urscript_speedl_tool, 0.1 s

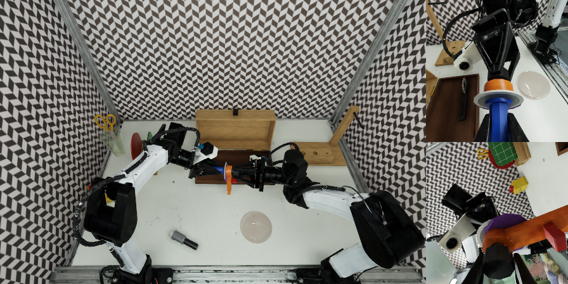R 73 665 409, -99 8 15, 1 92 -39, 31. L 5 668 422, 92 38 -13, -15 4 -99, 21. Camera 879, -1 77 63, 100 2 0

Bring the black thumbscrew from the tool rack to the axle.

speedl(in_tool([-0.002, -0.002, 0.004, 0.00, 0.00, -0.08]), a=5) # right
rq_move(255) # right
speedl(in_tool([0.001, 0.000, 0.003, 0.00, 0.00, 0.00]), a=5) # left
rq_move(255) # left
